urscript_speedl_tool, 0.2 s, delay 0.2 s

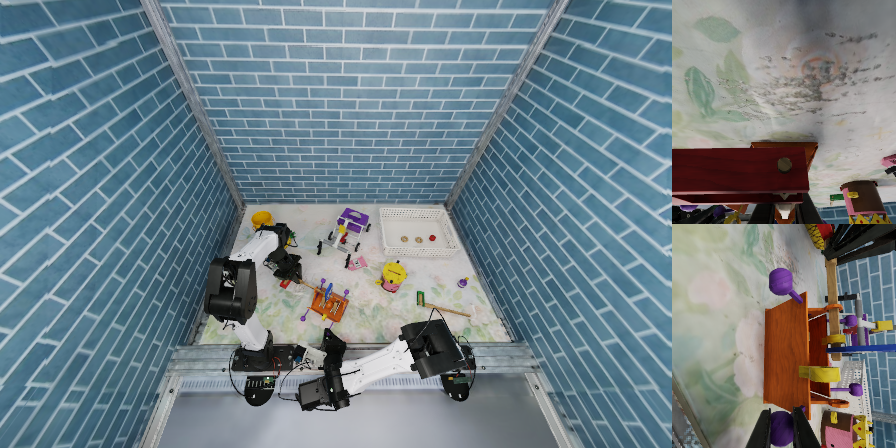R -18 792 197, -20 47 86, 26 -82 51, 17. L -136 777 384, 37 91 -18, 45 -1 89, 15. Camera 864, 1 76 65, 100 -1 0

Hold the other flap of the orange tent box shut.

speedl(in_tool([-0.020, 0.069, 0.032, 0.00, 0.00, 0.00]), a=5) # right
rq_move(227) # right
speedl(in_tool([0.000, 0.000, 0.000, 0.00, 0.00, 0.00]), a=5) # left
rq_move(255) # left
